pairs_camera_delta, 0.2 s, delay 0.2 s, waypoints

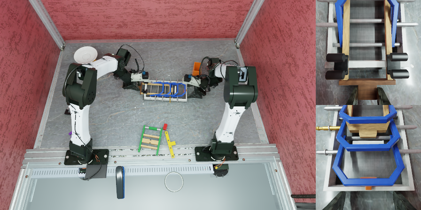R 174 -77 1044, -64 31 70, 7 -89 46, 70. L -109 -99 1039, 50 44 75, -6 88 -47, 26. Camera 917, 0 -46 -89

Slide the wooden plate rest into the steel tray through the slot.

R: position x=+0 y=+0 z=-1 rotation rx=+0.3 ry=+0.2 rz=+0.4 grip=-1 | L: position x=-2 y=+0 z=+0 rotation rx=+0.1 ry=-0.6 rz=+0.0 grip=+8
